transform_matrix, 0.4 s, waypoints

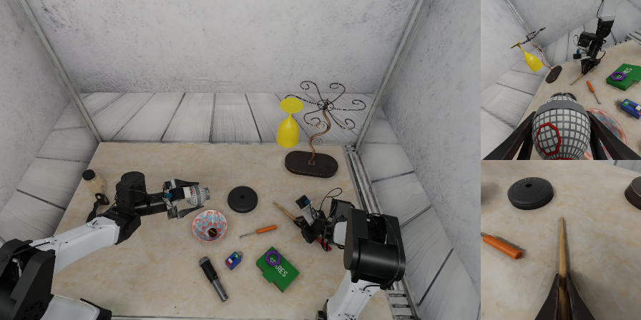R 355 -272 14, 57 54 -63, 68 -73 -1, 11. L 328 62 211, 38 -90 -22, -85 -24 -47, 64. Camera -131 -80 895, 66 2 -75, 2 -100 -1
right matrix: 0.461 0.683 0.566 0.355 0.424 -0.730 0.536 -0.272 0.779 -0.007 -0.627 0.014; gripper: 0.011
left matrix: -0.366 -0.850 0.379 0.328 -0.362 -0.245 -0.899 0.062 0.857 -0.466 -0.219 0.211; gripper: 0.064

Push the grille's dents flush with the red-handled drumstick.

right matrix: 0.453 0.683 0.573 0.355 0.429 -0.731 0.531 -0.273 0.782 0.005 -0.624 0.010; gripper: 0.024
left matrix: -0.365 -0.851 0.378 0.328 -0.363 -0.244 -0.899 0.062 0.858 -0.465 -0.220 0.211; gripper: 0.054
